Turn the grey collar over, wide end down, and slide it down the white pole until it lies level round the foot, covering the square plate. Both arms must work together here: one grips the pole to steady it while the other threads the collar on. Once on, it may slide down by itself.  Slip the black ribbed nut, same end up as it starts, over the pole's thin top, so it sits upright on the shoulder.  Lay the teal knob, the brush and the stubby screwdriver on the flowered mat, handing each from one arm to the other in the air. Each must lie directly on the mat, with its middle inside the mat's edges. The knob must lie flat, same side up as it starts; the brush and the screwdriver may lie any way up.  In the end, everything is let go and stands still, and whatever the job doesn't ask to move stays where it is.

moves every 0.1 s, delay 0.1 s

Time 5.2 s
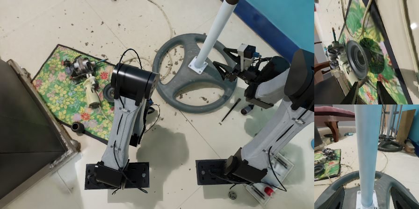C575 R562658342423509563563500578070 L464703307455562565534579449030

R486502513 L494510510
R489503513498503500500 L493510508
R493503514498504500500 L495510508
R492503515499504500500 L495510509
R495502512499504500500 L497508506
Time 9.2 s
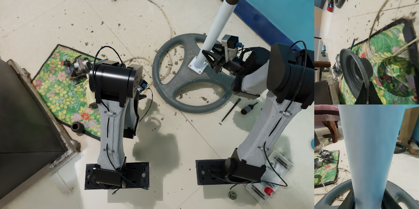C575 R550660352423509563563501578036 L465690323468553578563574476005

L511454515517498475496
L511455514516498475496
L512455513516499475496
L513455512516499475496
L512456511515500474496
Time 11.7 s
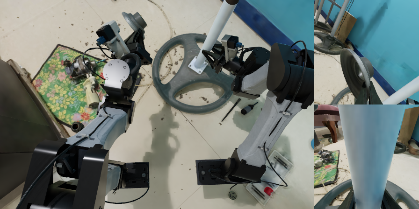C575 R550660352423509563563501578036 L491615339522499598578440482005

L526441499509513474496
L526442498509514474496
L527442497508514474496
L528442496508515475496
L529445496507516475496
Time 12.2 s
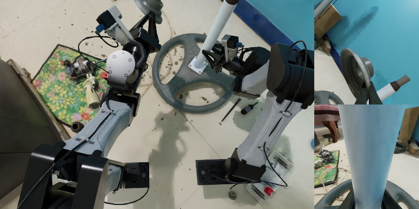C575 R550660352423509563563502578036 L501598340533483593549419468005

L529446496507516475496
L530451497506516476496
L531456497504517477496
L532459497503518477496
L533458497504518477496
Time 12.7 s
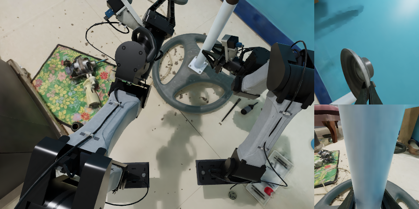C575 R550660352423509563563502578036 L512582340541466585515411457005

L535461497503518478496
L536464498503518479496
L538468498502517481496
L540471500502515482496
L541476501502512485496
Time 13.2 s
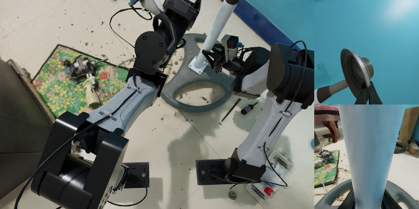C575 R550660352423509563563502578036 L526573341548455575485412456005

L537481502502508488496
L528484502502505491496
L521487502502502494496
L516487502503500495496
L514488502503499496496
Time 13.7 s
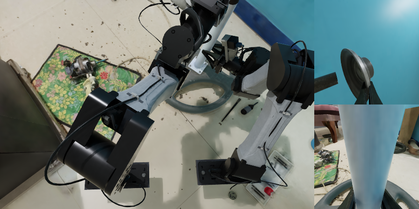C575 R550660352423509563563502578036 L541572342551450570471413459005

L512489501503499497496
L510489501504499498496
L508488500504498498496
L508488500504498498496
L508488499504498499496
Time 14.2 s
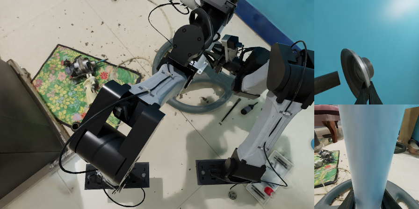C575 R550660352423509563563502578036 L546573344550450570469413460005

L508488499504498499496
L506487499504498499496
L504487498504499499496
L502487498504499499496
L501487498504499499496
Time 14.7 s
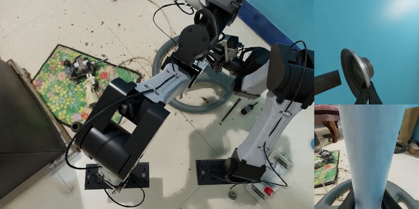C575 R550660352423509563563502578036 L548573344550450570469414460005

L501487498504499499496
L501487498504499499496
L501490497504499499496
L500494498
L500498499
hold
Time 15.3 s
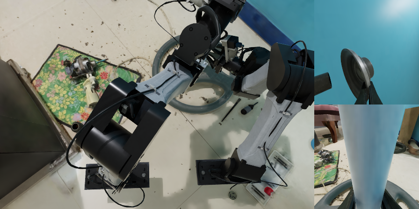C575 R550660352423509563563502578036 L548570344549447569469415457005

hold
L497508503
L493516505
L493526507498499501496
L494533506497499502496
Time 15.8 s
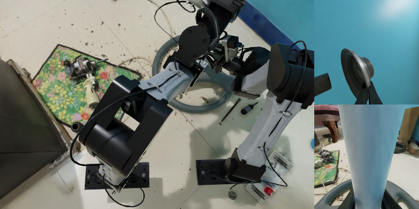C575 R550660352423509563563502578036 L548571343548443567467418454005

L493540506496500503496
L494545507495500503496
L495536506495500503496
L497533504494500504496
L495529502494500504496
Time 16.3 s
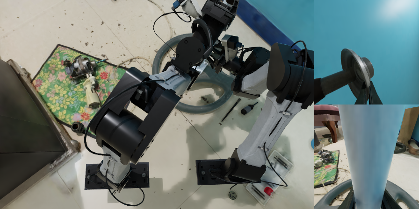C575 R550660352423509563563502578036 L547580344548444568468417454005

L495530502494500504496
L496527502494500504496
L495525502494500504496
L495523502494500503496
L495523502494500504496
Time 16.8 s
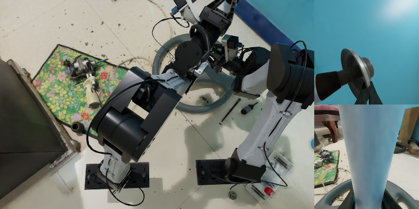C575 R550660352423509563563502578036 L547585344549448570470415457005

L495524502494500504496
L495525502494500504496
L495525502494500504496
L495522502495500503496
L495519502495500503496
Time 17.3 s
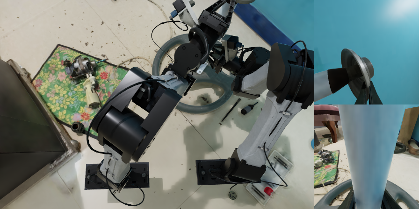C575 R550660352423509563563502578036 L547588344550450571472413459005

L495517502496500503496
L495516501496500502496
L495516502496500502496
L495516502496500502496
L495511502497500502496
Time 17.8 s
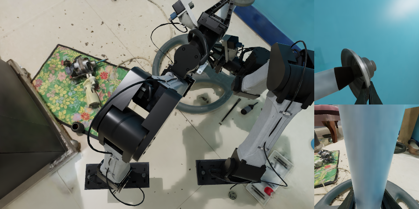C575 R550660352423509563563502578036 L547590344550452572473412461005

L497507501
L499503500
hold
hold
hold
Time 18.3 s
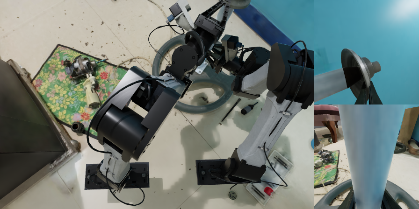C575 R550660352423509563563502578036 L546593345550454573474411462005

hold
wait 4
L500500499
L500502499
L501504499499500500496
L501505499
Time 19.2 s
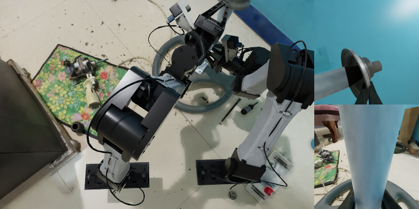C575 R550660352423509563563502578036 L546594345551455573474411463005

L501508499498500501496
L501511499
L501514499497500502496
L501516500497500502496
L502517500497500502496
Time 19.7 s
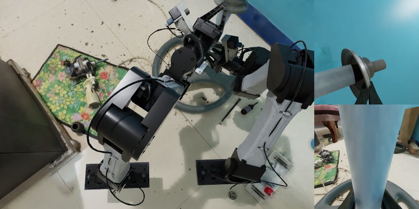C575 R550660352423509563563502578036 L545597344552458574476409466005

L502516501497500502496
L502515501497500502496
L502514500497500502496
L502514501497500502496
L502515501497500502496
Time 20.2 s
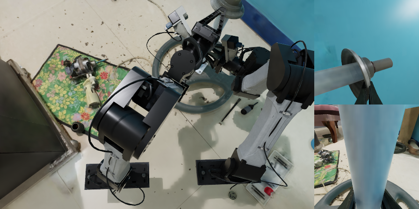C575 R550660352423509563563502578036 L545601344553462576478408469005

L502513501498500502496
L502511501
L502508501
L502506501
L502506501
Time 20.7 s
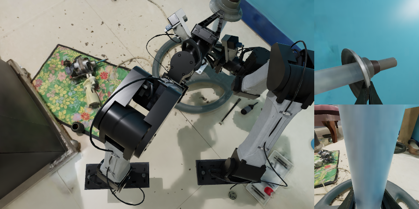C575 R550660352423509563563502578036 L546603344553463576479407470005

L502505501
L501505501
L501504501
L501504501
L501503501
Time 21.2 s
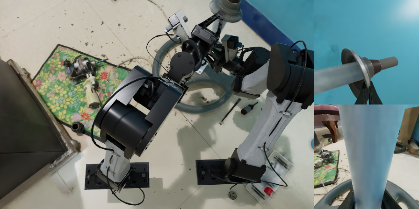C575 R550660352423509563563502578036 L546604344554463576479407470005

L501503501
L500502501
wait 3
L500506500498499501536
L500511500497499501536
R505500496501500500529 L498512499497499501522
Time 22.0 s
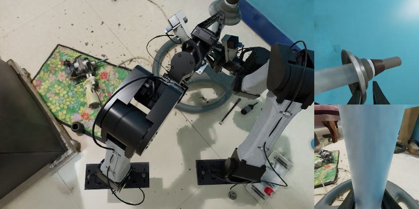C575 R550660352423509563563502577036 L546608345554467577481406473039

R510500492500500500529 L496508497498499501500
R518502484499500500518 L494507494498500501500
R527506477 L492509492497500501500
R532508472497499499500 L490511487496500502500
R532509468497498498500 L489510484496500502500
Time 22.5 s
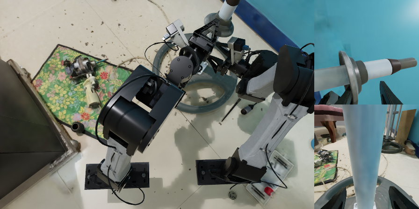C575 R556659348424510565565501576064 L545615344555475579486403479039

R521504475500496497500 L491500486
R520504475501496495500 L488494484500500500500
R521507472499496494500 L484494481499499500500
R525507470500497490483 L477497480498496501526
R526505474505497485483 L473498484497494502526
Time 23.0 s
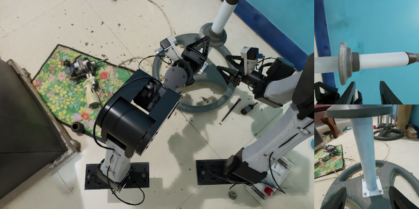C575 R568664334425523562566520573056 L540628337557490582494401491053

R526503482510496481491 L466500490496490503512
R528505486510496480500 L460499495496486504500
R522505493509497483500 L468490499500488502500
R522507493507497484500 L467490500501486502500
R521508490502498487500 L462494501499484503500
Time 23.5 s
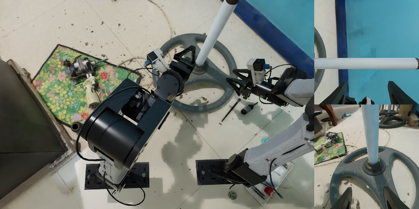C575 R574666325427535559566510575048 L529636333547505588505400503065

R521508491501499489500 L464494501499485503500
R522509490500499488500 L461493501499484503500
R523510488498499489500 L460495500499483504500
R521509490498500490500 L464494500500485503500
R522510489498500490500 L462495499499484504500
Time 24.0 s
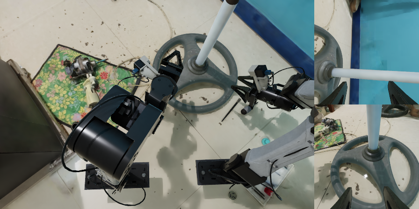C575 R580669319431546556566508575048 L517644332531518593513402514065

R522510486496500491500 L459498498498483505500
R520509488496500492500 L464494498499484504500
R522510488496500491500 L463495497499484505500
R522511486495500491500 L461498495498483506500
R520510487495501493500 L464496496500485504500
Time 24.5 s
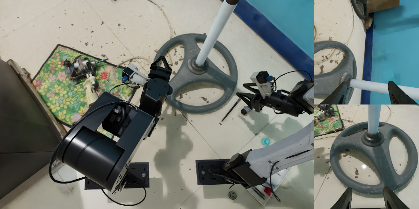C575 R587673312438559552567506574048 L503652330510532594522407530065

R521510486495501492500 L463497495499484505500
R521511484494501492500 L461501494497483506500
R519510486494501493500 L465497495499485505500
R518511484493501493500 L464497494499485505500
R518512482493501493500 L462500491498484506500
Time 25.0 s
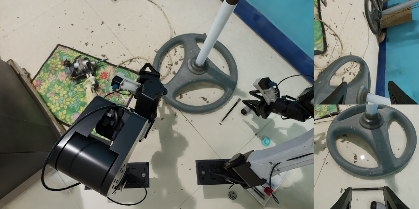C575 R593677306446569548568504573048 L491659327491543590526414544065

R516511483494501494500 L466499492499485506500
R516512481493501495500 L465500492498485506500
R516514479491501494500 L462503490496484507500
R513513481492501495500 L466501491498485506500
R514513480492501495500 L466501490498485506500
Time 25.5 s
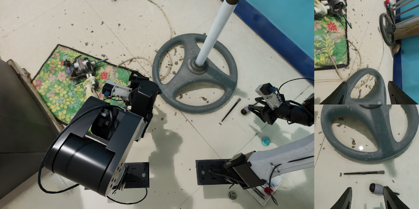C575 R599680300454578543570502572048 L479665322473551582529423557065

R515514478492501495500 L463506487496484507500
R513513480493501495500 L466506488496485506500
R513515479492501495500 L466508486496485507500
R512516477491501495500 L465509485495485508500
R510515478492501496500 L468508486495486507500
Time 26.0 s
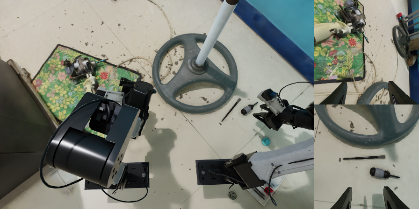C575 R606684293463586535571502570048 L466672315454557568527436572065

R510516477491501496500 L467507486495486507500
R511517476491501495500 L466508486495485508500
R509517477492501496500 L469506488496487507500
R508518476491501497500 L469505489496487508500
R509519475490501496500 L468505489496487509500
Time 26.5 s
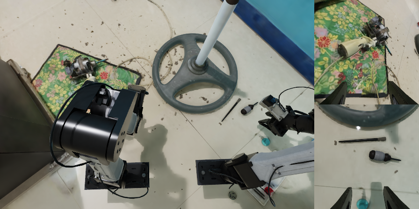C575 R612687287472592529572500570048 L455680307441561552523450584065

R507519477491501497500 L471505491496488509500
R506521474490501498500 L470504491495488509500
R506522473489501498500 L468505490494488510500
R504522474490501499500 L471504491495490509500
R502525473489502499500 L471505490493490510500
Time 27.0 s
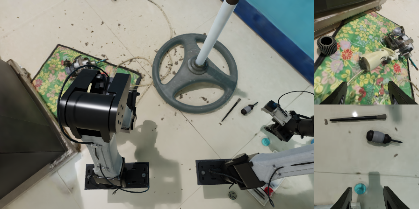C575 R620690281485597521573496569048 L442688298427561531514469594065

R501528471489502499500 L469506490493490510500
R499526473489502500500 L471504492494491510500
R499527472489501501500 L470505488492491510500
R500527474489501500500 L470504490493491510500
R499527474490501500500 L471504490493491510500
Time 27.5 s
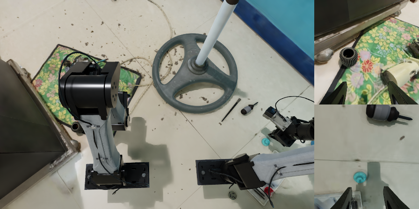C575 R625695275495599513574495567048 L433694290420559514506484599065

R493523479492501503500 L480499496497494508500
R491522480492501504500 L483497499498496508500
R492522483493501504500 L483497500499496507500
R492522483493501503500 L482498498498495507500
R490521483494501504500 L484497499498495507500
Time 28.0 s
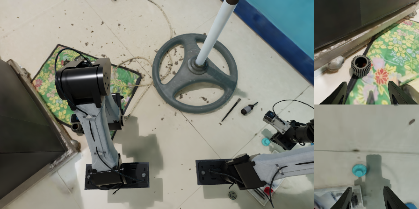C575 R629699271501600506574495567048 L427698285417555503501496600065

R489520484494501505500 L486495502500496507500
R489520485495501505500 L487494502501497506500
R489520486495501505500 L487494501501497506500
R489519486495501505500 L488495501500497506500
R488519486495501505500 L488496501500496506500
